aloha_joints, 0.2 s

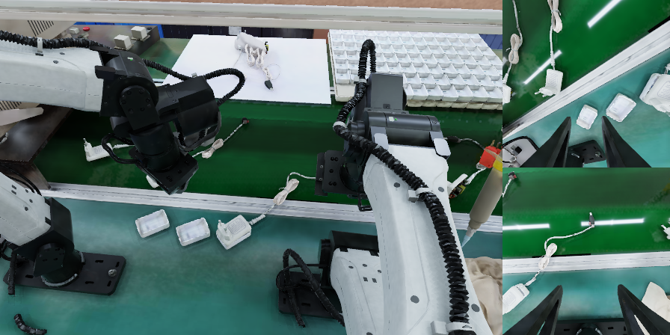R joints -3 31 34 -63 0 0, 155 -247 119, 50 -2 -87, -4 -100 0, 74. L joints -58 76 53 -62 -14 -23, 153 68 99, 26 5 -96, -55 -82 -19, 41. Camera -227 -126 554, 68 8 -73, 11 -99 -2
[-1.020, 1.321, 0.918, -1.074, -0.248, -0.405, 0.44, -0.045, 0.542, 0.592, -1.102, -0.003, 0.000, 0.78]

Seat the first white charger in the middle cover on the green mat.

[-0.939, 1.291, 0.888, -1.128, -0.345, -0.833, 0.44, -0.045, 0.542, 0.592, -1.102, -0.003, 0.000, 0.79]
